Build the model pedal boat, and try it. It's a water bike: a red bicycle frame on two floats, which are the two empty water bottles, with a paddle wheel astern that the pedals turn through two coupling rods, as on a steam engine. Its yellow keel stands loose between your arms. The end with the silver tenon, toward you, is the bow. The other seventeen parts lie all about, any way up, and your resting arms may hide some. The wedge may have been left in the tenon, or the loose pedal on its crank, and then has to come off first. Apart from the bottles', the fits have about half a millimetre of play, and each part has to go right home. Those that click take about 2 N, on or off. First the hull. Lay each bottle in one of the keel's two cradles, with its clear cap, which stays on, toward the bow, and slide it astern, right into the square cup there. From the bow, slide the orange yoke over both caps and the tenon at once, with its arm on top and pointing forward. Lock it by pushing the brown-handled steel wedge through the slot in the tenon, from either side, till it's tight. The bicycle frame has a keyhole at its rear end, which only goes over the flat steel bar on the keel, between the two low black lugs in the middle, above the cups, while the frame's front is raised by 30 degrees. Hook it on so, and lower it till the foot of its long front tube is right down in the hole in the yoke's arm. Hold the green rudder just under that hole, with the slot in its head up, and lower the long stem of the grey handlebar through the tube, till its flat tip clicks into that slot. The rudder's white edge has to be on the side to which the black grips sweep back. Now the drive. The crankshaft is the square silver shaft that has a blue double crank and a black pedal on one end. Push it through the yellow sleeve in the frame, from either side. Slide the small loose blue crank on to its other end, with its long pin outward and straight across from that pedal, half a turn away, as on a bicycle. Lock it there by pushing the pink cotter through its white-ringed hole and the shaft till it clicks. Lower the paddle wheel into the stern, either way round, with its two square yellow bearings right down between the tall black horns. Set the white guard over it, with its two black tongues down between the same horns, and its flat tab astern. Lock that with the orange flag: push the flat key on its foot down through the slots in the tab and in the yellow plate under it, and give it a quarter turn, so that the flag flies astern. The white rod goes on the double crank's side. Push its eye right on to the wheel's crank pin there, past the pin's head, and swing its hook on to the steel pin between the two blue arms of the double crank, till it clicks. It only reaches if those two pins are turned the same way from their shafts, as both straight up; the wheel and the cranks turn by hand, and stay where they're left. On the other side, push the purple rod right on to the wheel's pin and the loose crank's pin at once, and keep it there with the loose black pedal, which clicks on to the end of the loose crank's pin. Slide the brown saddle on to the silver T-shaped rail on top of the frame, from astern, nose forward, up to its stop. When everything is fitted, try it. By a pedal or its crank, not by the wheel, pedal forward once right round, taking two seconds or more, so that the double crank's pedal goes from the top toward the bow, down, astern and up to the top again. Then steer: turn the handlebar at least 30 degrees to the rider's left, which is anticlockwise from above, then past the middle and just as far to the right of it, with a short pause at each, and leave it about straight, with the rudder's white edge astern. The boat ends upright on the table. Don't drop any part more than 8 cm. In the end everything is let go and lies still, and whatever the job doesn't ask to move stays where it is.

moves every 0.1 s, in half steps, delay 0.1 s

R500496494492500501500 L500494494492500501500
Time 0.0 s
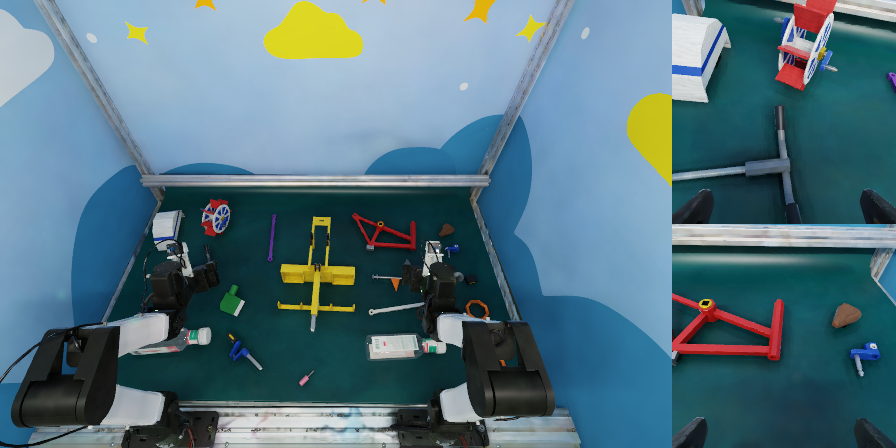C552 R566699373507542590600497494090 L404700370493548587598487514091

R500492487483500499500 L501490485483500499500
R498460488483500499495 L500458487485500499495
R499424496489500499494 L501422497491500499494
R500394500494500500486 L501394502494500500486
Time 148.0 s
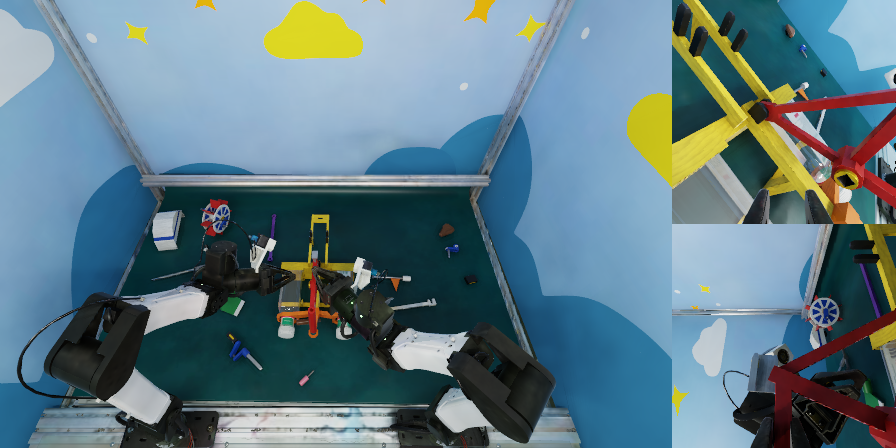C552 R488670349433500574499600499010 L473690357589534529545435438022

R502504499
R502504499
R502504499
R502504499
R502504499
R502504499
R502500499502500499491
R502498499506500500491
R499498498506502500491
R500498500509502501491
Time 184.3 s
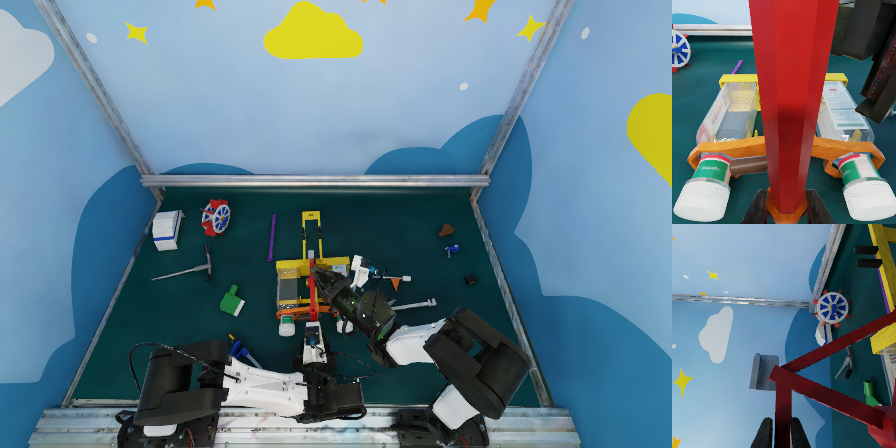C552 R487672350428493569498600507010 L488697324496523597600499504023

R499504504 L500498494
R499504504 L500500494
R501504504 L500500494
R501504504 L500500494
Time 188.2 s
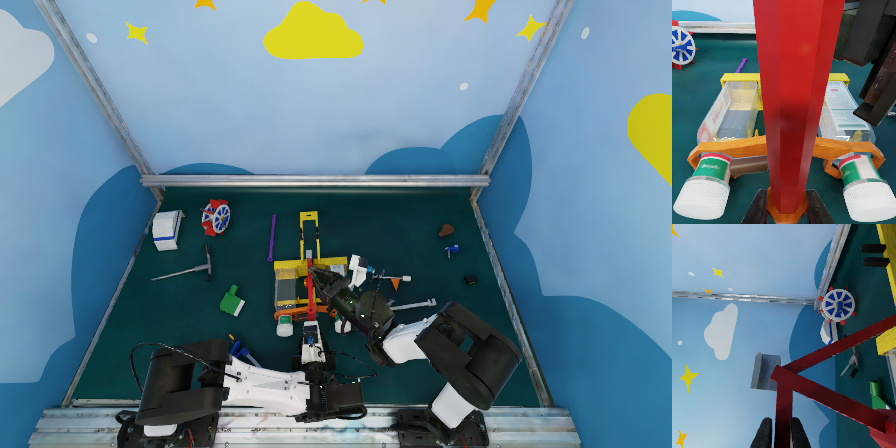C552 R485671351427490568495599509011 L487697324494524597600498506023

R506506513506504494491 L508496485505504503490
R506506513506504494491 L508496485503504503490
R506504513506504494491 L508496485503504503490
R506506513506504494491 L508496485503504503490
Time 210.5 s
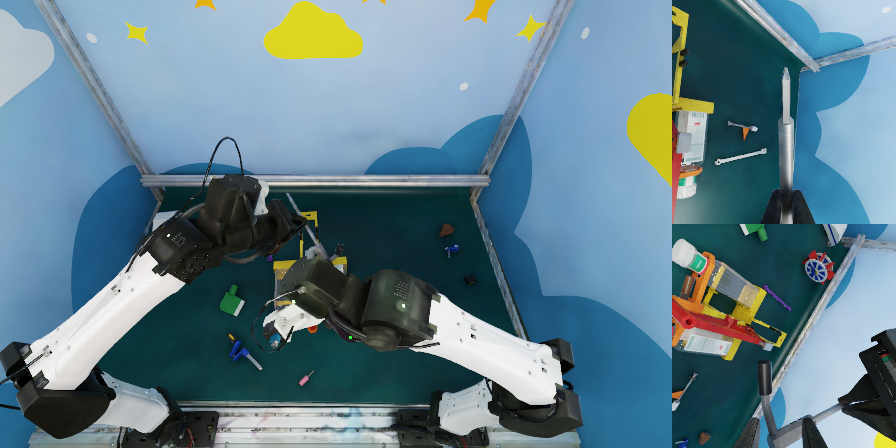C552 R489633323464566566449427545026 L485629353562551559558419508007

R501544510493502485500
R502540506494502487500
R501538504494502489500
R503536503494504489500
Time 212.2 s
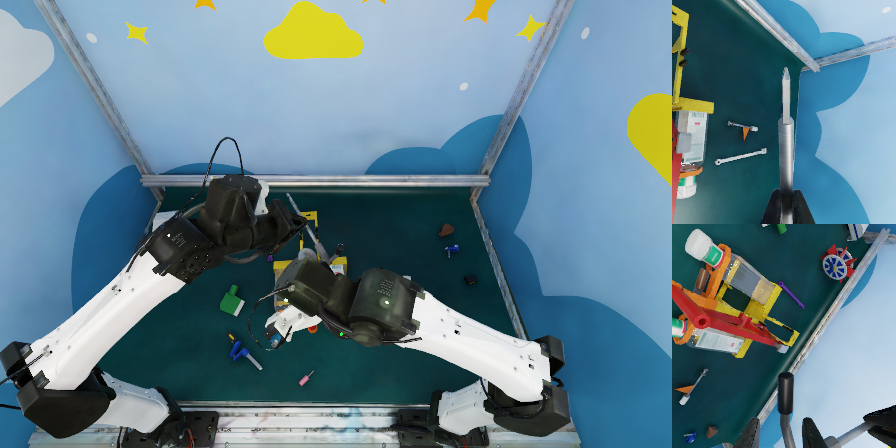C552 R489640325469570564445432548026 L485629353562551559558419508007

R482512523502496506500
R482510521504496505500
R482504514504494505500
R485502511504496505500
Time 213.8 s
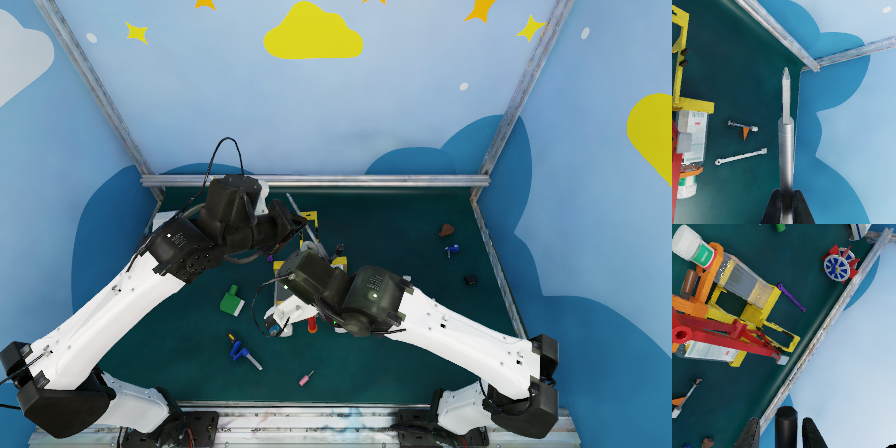C552 R487645331468570564445431548026 L485629353562551559558419508007

hold
hold
hold
hold
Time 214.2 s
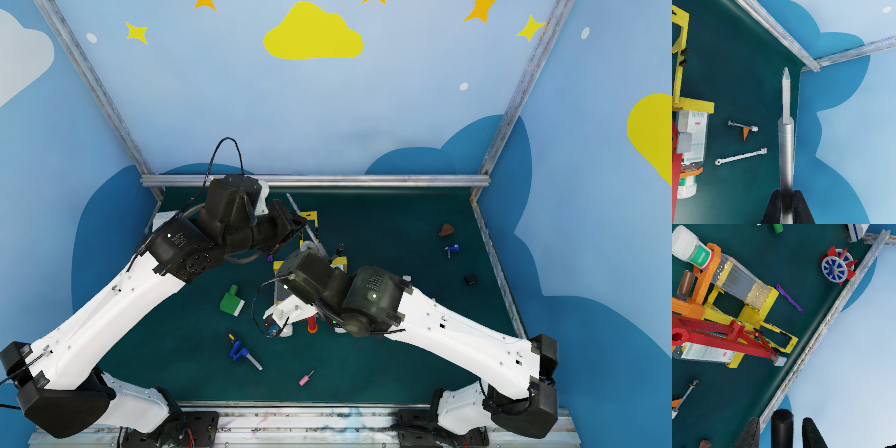C552 R486645331467569564445431547026 L485629353562551559558419508007

R502500499499502498480
R502498499499502498480
R502498499499502498492
R500498500500502500494
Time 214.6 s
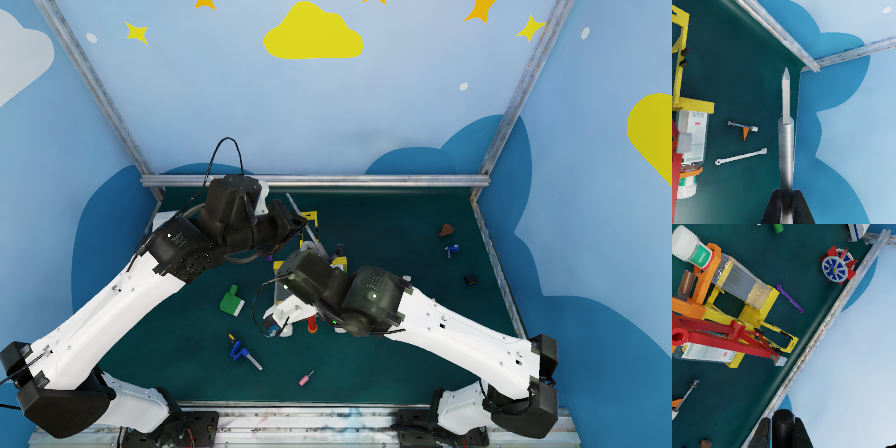C552 R487645331467569564445431547012 L485629353562551559558419509007

R500498500500502500494
R501498502500502500494
hold
hold
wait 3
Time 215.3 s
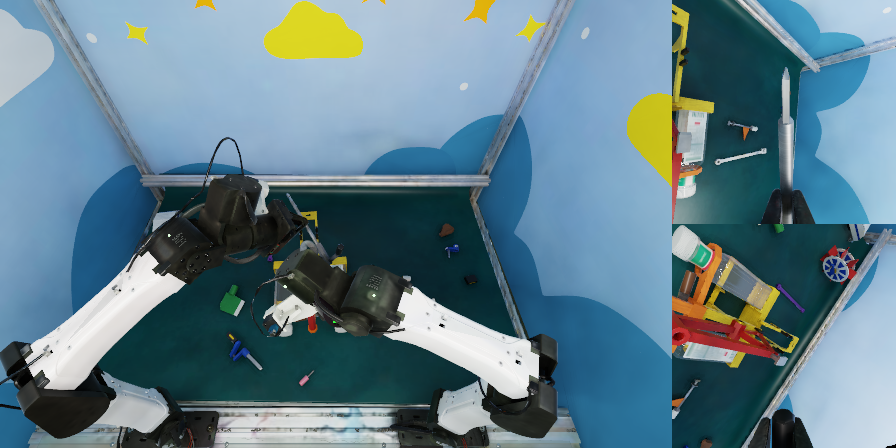C552 R487645331468570564445431548012 L485629353562551559558419509007

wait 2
L500500500500500500517
L498502501500500500517
L494502494499500503514
R502496499 L489502491497500503500
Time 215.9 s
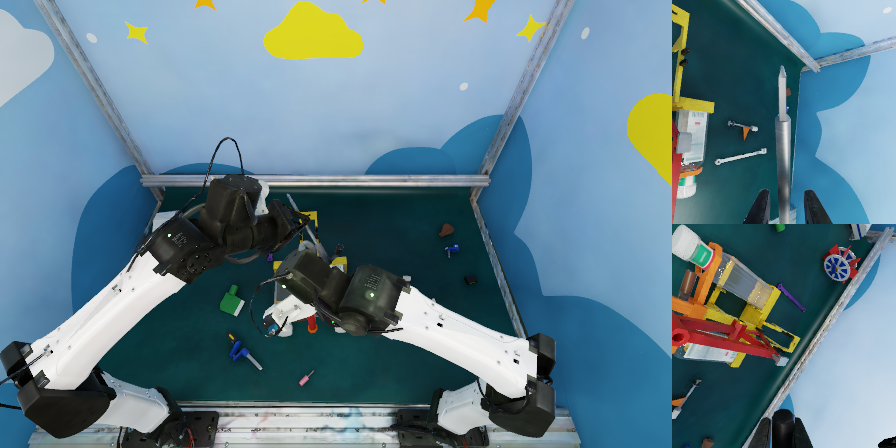C552 R486646331469570564445431548012 L485629353562551559558419509022

R501494497 L488500489
R501494497 L486488488500500500500
R502494499 L482474485503500497500
R502494499 L483472487
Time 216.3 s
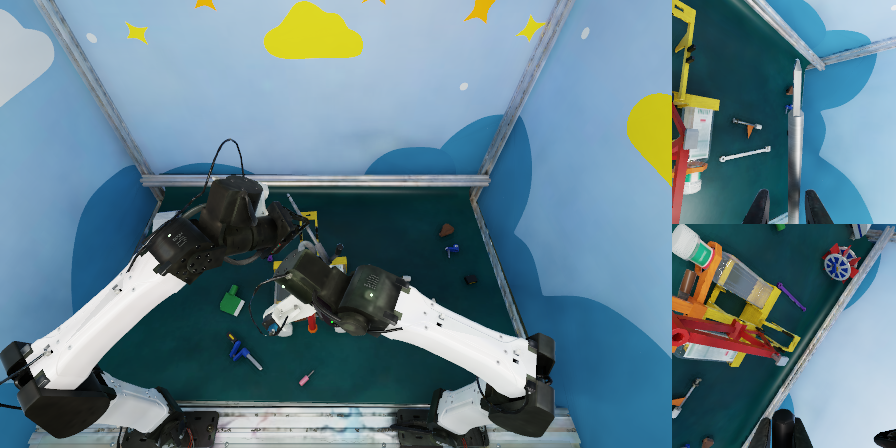C552 R486646331469570564445431548012 L485630352561553558560420510022

R502494499 L485472486
R501496497 L488474489
R502496499 L491478490
R502496499 L489480493
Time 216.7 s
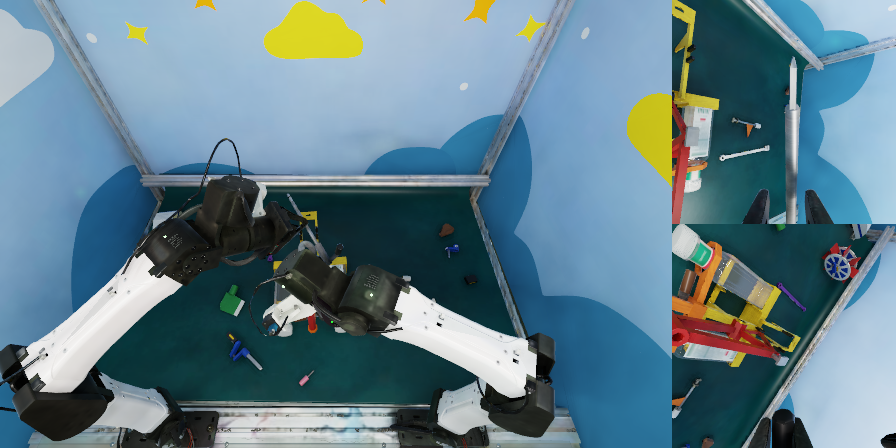C552 R487646331469570564445431548012 L484629351562553558559420510022

R502496499 L489480493
L492480494
L496482493
L499488498
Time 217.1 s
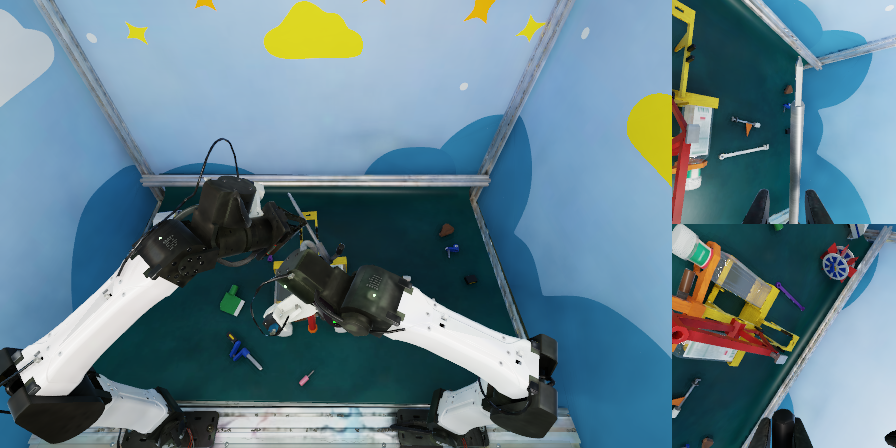C552 R487645331468570564446431548012 L483628350562552558559420509022

L500492500
L501494502
L501496502
hold
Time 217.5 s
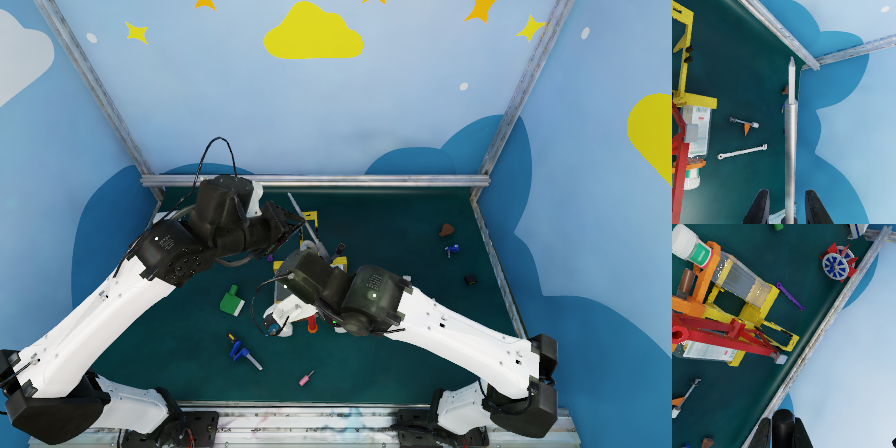C552 R487645331468570564446431548012 L483627350563551559558419509022

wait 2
R500498500495510510490 L491496490499500503500
R500496500490520522490 L481492481499502504500
R503492501487530532490 L474500483501502510500
R503488503485536538490 L467506490503504516500
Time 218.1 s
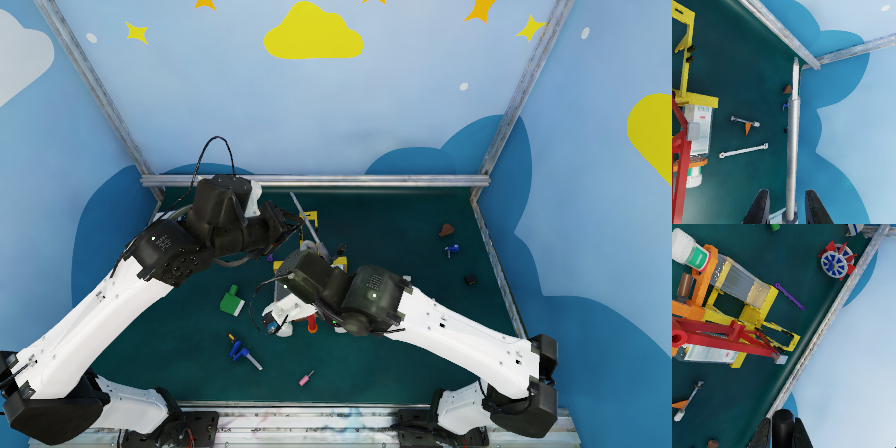C552 R487645331468569565451430551012 L482626349562552558559420508022

R503486503484538541490 L466534511502504527500
R502486506485540543490 L466560530502504537500
R502484506484538541490 L466582538499506542500
R502484508486536540490 L468598544495508548500
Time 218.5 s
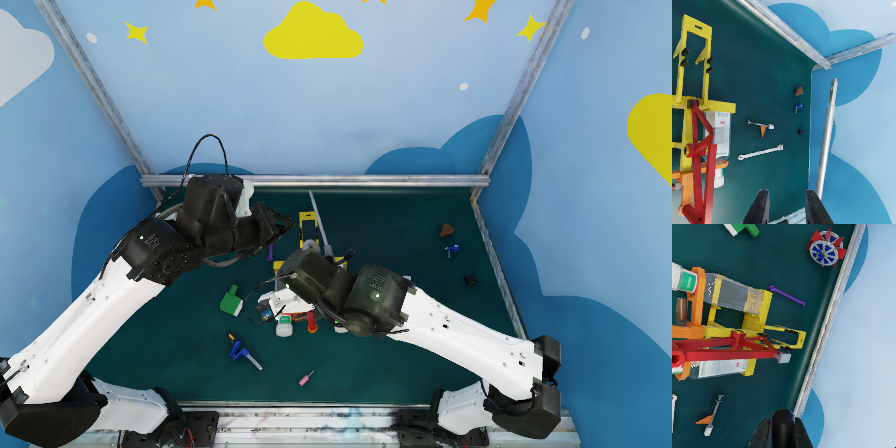C552 R487644331467568565473427563012 L477628350558557559567426505022

R504484507488532535490 L471596541493508544500
R502480508488532535490 L467600536491508545500
R502482506488530535490 L462598533491510543500
R502482508490530533490 L460598532490510541500
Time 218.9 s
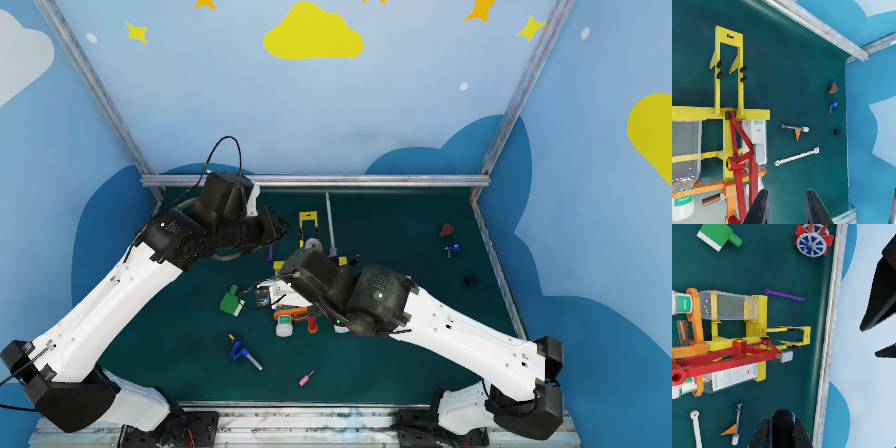C552 R487643332466567566493429570012 L473639356549567555580440502022

R502480508490530533490 L455606529487510544506
R502478508490530535490 L454616526483512545506
R502476508490530535490 L454614521483512544500
R503474510490530535490 L447616517480512542500
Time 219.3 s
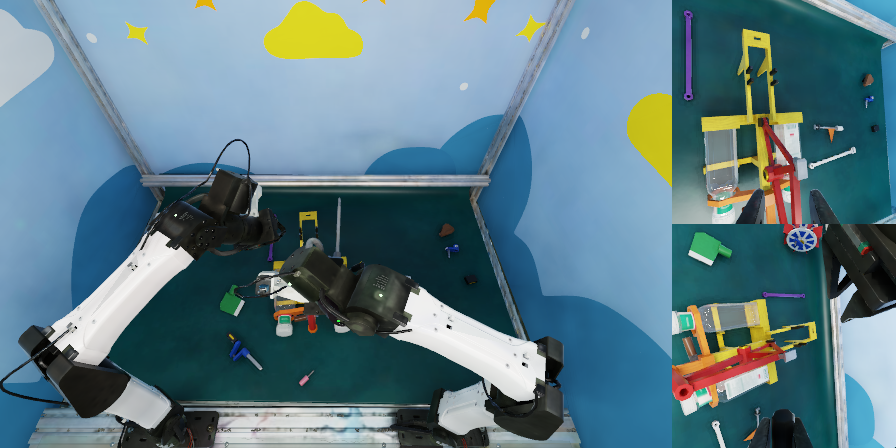C552 R488643332466567566510433573012 L468649361541576551589454499028

R503472510491530537490 L442616515478514543500
R503472510492530534490 L443608512478514541500
R502474508491530537490 L441610507476516542500
R503472510491530537490 L437614500474518542500
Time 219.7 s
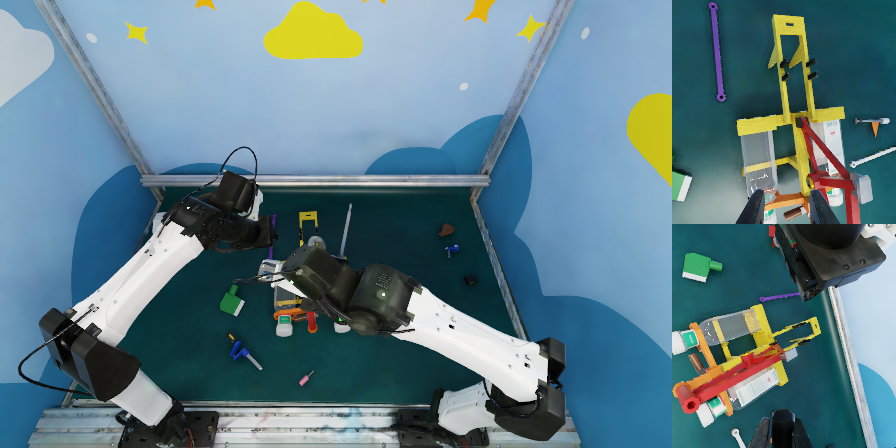C552 R488641332465566567528439574012 L461660365531585543595468495028

R503474510490528535490 L437608495473516538500
R503472510491530537490 L432610491471518539505
R502472508491530537490 L431610487468520538505
R502472508491528537490 L432604484467518536500
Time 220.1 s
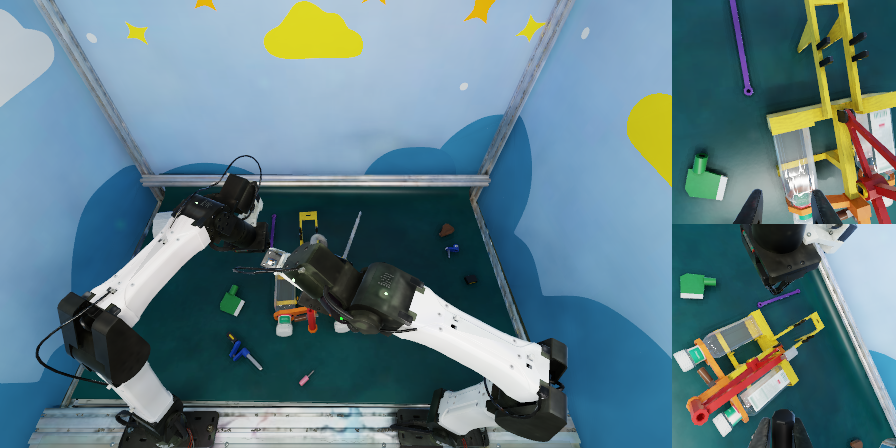C552 R488640333465565567544448573012 L454671367522591534597481488031

R502470508491528537490 L429606477465520535500
R502470508492530539490 L426606472462522533500
R502470508493528536490 L431600468464520531500
R503472510492530539490 L427600463459522530500
